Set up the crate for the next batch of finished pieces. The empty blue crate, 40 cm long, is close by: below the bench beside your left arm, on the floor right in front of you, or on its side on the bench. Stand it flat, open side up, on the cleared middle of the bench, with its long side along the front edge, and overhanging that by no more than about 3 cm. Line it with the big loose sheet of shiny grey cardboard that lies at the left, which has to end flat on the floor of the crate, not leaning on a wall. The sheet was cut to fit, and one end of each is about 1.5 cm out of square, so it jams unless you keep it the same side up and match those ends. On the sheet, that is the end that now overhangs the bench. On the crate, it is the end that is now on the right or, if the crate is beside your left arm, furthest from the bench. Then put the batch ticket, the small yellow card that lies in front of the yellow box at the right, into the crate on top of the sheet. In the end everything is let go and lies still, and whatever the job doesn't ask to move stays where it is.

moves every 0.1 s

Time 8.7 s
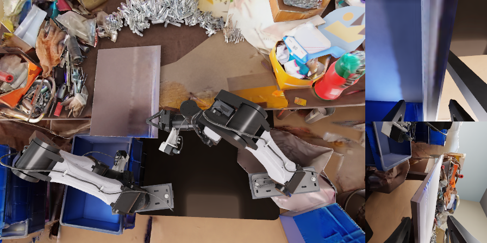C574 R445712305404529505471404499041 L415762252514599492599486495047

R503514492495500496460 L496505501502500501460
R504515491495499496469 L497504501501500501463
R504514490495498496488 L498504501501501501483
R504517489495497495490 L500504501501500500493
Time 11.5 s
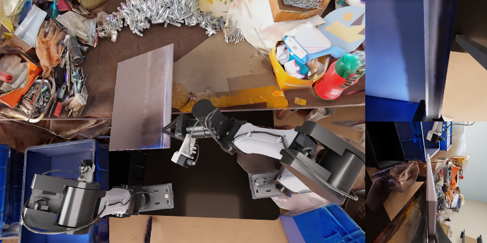C574 R463689291411545502456411511008 L395730240493600494600507505007

R529433533510521515494 L458443491498503525494
R520435534510519516494 L455451493499501526494
R511438534511517517494 L452460495499500525494
R512436536513518517494 L453455497498500526493
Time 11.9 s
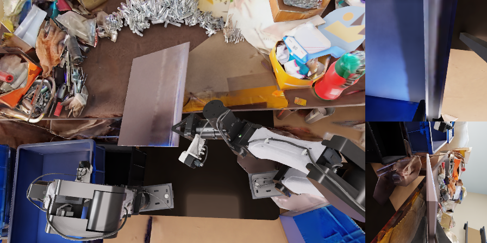C574 R470686292412547509455412516008 L395723238487599494599513503007

R510436535513516517494 L456458498498500524494
R508437534513516518494 L454460498499500524493
R512432536514517518494 L449450498499500529494
R509434534515516518494 L449454499499500528494
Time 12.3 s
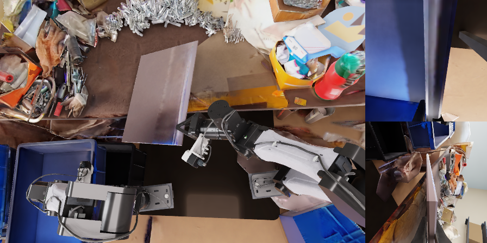C574 R475685293413548513455413519008 L397720238486599494599514501007

R507434534515515518494 L448456499499499527493
R512430535516517519494 L446447499499499530493
R510431534517516519494 L447450499499499529494
R508432534517515519494 L448453499500499528494
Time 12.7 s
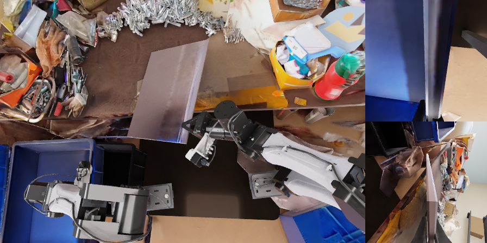C574 R479684294415549518455414522008 L396716237482598494598518500007

R501433533517512520494 L447458499500499527493
R497433532517511520494 L447462500500498526493
R497433531517510520494 L448463500500498526494
R497433531517510520494 L447463501500498526494
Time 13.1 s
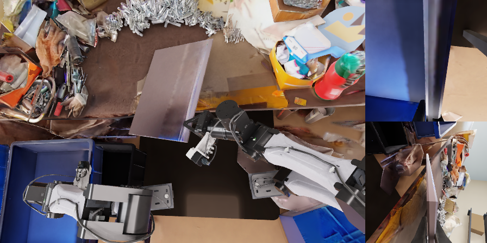C574 R480684296416549522456414524008 L395714237480598494598520500007

R498433529518510520494 L448462501500499526494
R505430525519511519494 L454452502501500528493
R512429521520511517494 L465447502501501527494
R520431520519512516494 L475443503501502526493
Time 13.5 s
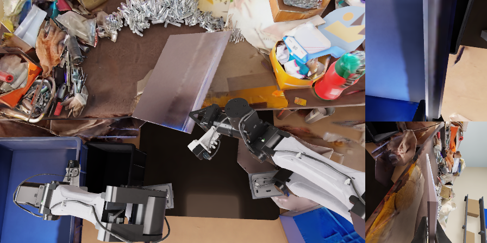C574 R486676301418544535463411527007 L389704237464593493593536500007

R515441517518509514494 L479454503501502521493
R517447515516509512494 L483455505501503520494
R519451513515510511494 L486453508501504520494
R525448514516512511494 L488446510502505521493
